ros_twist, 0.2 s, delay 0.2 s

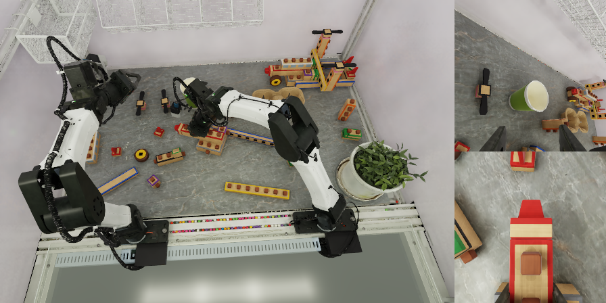R 346 116 68, 14 46 -88, 94 -33 -3, 31. L 419 283 258, 81 -38 -45, 4 -73 69, 45. Camera -163 7 844, 47 -1 -88, -6 -100 -2

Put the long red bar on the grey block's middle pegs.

right_twist: {linear: {x: -0.003, y: 0.001, z: -0.001}, angular: {x: 0.00, y: 0.00, z: 0.00}}
right_gripper: {position: 0.000}
left_twist: {linear: {x: 0.000, y: 0.000, z: 0.000}, angular: {x: 0.00, y: 0.00, z: 0.00}}
left_gripper: {position: 0.046}
